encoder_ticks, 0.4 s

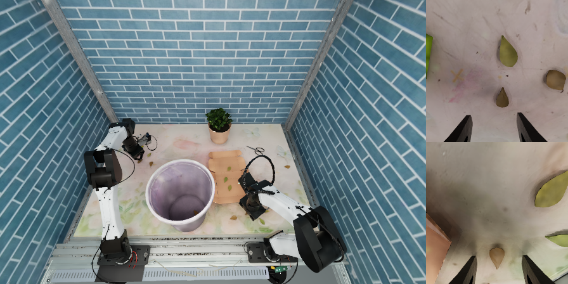R joints 24 74 35 -50 0 79, 166 -233 18, 2 0 -100, -82 -57 -1, 50. L joints 7 134 117 -68 -1 45, 471 361 44, 7 2 -100, -62 -78 -6, 47. Camera -125 -45 883, 64 -2 -77, -1 -100 2
2324,2889,2449,1479,2053,2951,50,2127,3573,3380,1269,2041,2562,47

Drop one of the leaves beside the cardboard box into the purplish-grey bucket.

2324,2902,2448,1494,2055,2941,51,2126,3602,3372,1270,2048,2561,49
